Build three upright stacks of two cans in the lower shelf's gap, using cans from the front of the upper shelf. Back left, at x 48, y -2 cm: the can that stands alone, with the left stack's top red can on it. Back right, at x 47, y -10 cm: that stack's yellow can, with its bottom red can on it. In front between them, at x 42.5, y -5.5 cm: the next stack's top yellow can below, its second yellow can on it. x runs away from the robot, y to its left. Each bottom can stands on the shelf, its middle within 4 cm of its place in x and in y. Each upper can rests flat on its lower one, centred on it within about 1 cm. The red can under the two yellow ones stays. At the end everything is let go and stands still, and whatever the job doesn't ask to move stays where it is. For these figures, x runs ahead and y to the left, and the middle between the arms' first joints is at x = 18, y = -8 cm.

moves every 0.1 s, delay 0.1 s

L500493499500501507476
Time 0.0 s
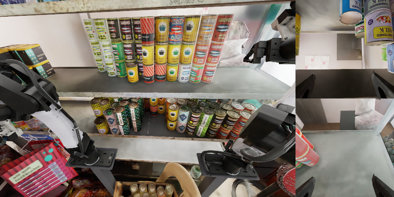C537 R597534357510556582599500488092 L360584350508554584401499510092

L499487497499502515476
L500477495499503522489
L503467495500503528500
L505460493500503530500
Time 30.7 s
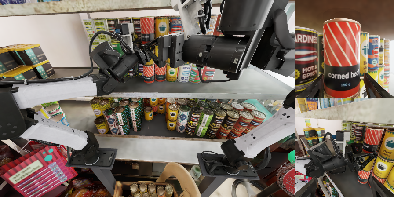C537 R505514336434504575575500566084 L499521379566459563570501429064

L498487502
L498487502
L498490502
L499495501
hold
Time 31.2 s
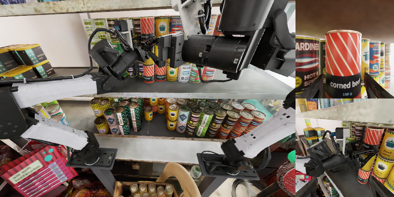C537 R505514336434504575575500566084 L499518379564457563570501429064

hold
hold
L500499500500500500475
L500499500500500500475
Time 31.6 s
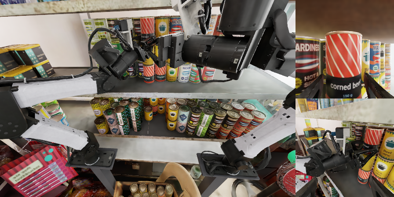C537 R505514336434504575575500566084 L499518379564457563570501429052

L500500500500500500488
L500499500500500500488
L499495500500500500488
L498491499
L490491490
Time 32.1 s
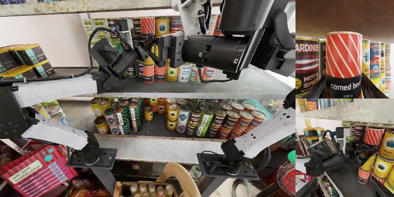C537 R505514336434504575575500566084 L499518380565457563570501429052

L481491480
L480492465501503498490
L484496455501505498490
L492504457500505499490
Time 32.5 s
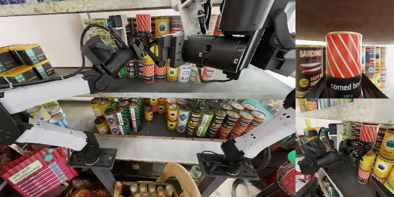C537 R505514336434504575575500566084 L495515373566457562568501427052

L498518464500504501490
L501528469499502502490
L503533469499502503490
L505527468500501501490
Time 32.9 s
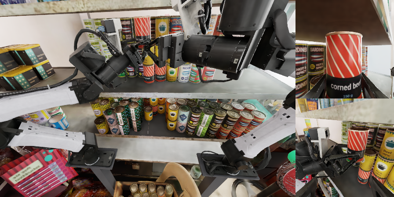C537 R505514336434504575575500566084 L496519357573457554559500420052

L507522467501499501490
L509521470500498501490
L504519484500496503490
L507516490500494504490
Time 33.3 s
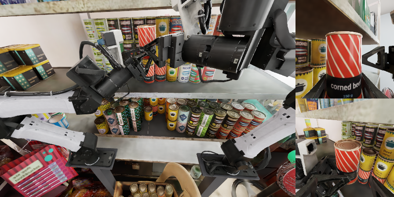C537 R505514336434504575575500566084 L499523345574455549555500416052

L510512489500495503490
L512511485500497503490
L510510488500497504490
L506507491501497503490
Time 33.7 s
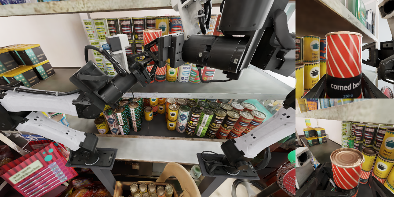C537 R505514336434504575575500566084 L504525340575456550556500417052

L503503494501497501490
L502501494
L502501493
L502500492
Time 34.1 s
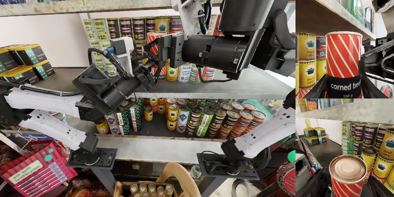C537 R505514336434504575575500566084 L506526338574457551557501418052

L502499493
L501498493
L499496495
L497495497
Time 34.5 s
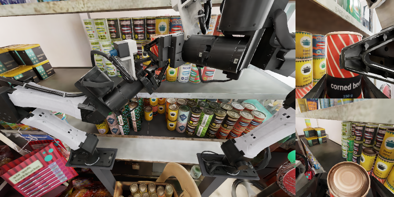C537 R505514336434504575575500566084 L508527336575458551557502418052

L496494499
L495493498
L496493498
L496493498
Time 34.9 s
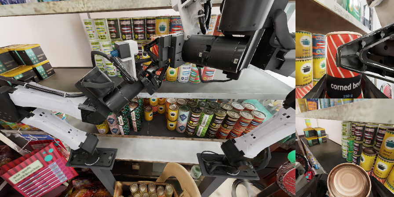C537 R505514336434504575575500566084 L508527336574458551558502418052

L496494499
L497496499
L497497499
L498497499
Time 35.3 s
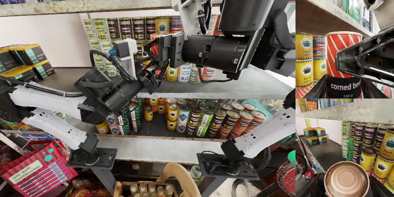C537 R505514336434504575575500566084 L507526336574457552558502419052

L498498500
L498498500
hold
hold
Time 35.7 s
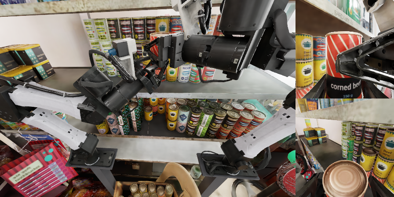C537 R505514336434504575575500566084 L507526336574456552558502419052

hold
hold
hold
R501500500500499500460
R501500500500499500460
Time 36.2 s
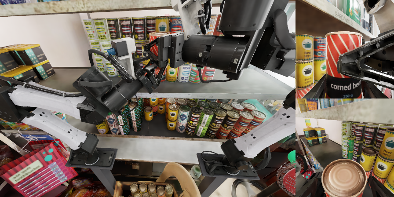C537 R505514336434504575575500566062 L507526336574456552558502419052

R501500500500500500478
R500500499500500500487
R500500499500499500487
R500500499500499500487
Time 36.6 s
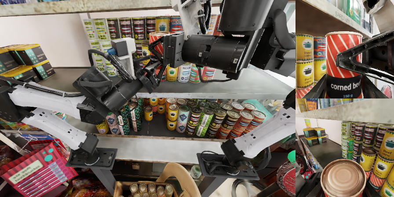C537 R505514336434504575575500566053 L507526336574456552558502419052

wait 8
L500500500500501500514
L500500500500501500514
L500501500500501500510
R502497501 L502504500
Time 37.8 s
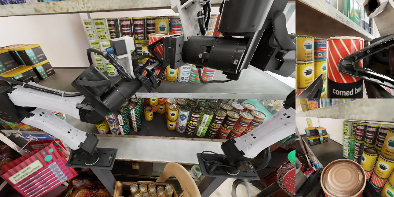C537 R504515335433505574574500567053 L506525336573455551558501419065

R502498502 L502504500
R502497502 L503504499
R502497502 L502503499
R501498501 L502503499
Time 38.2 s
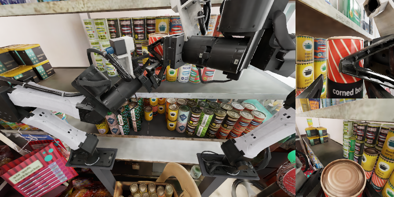C537 R504515335433505574574500567053 L506525336573456551558501418065

R501497501 L496504495499501502500
R501498501 L489504490499502503500
R502497501 L475504486497502505500
R501497501 L465505483496502506500
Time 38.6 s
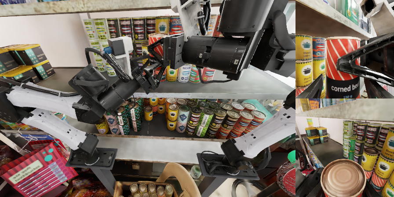C537 R504515335433505574574500568053 L504525332577459549554502416065

R501497501 L467504488496500504500
R504505498 L474506504495496507500
R506513495501502501490 L484515517495493513500
R509527492 L489513523493492512500
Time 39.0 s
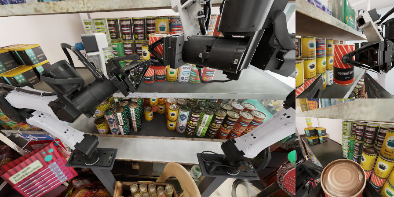C537 R505516336434504575575501566053 L494527329582468547551505414065

R511538489 L487502524491493506500
R511540490501502498490 L489499523491493504500
R509541493 L491500521492494503500
R506542496500503499490 L492500520493495503500
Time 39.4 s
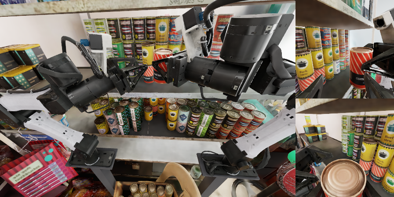C537 R508527332435503576576501565053 L491528335582479553555504416065

R504546497 L492500519494496504500
R502547497 L493499518494496504500
R502548498500501499490 L494499517494497503500
R502546498500501500490 L495499517494497503500
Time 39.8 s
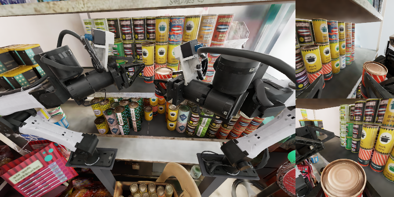C537 R508542332437504578578500563053 L489529341581488557558504419065

R502547498500501500490 L497501516494497504500
R502548498500501499490 L498501516494497504500
R502548498 L500503516495497505500
R502547498500501499490 L501504517495497505500
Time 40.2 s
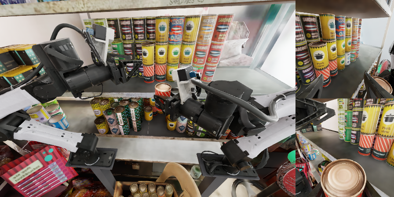C537 R508556332439503579579500561053 L487529347579496561561502421065

R501548497 L502504516495498506500
R500549497500501498490 L502503516495498506500
R499552498500501497490 L502503516496498505500
R499552500 L502503517496497505500
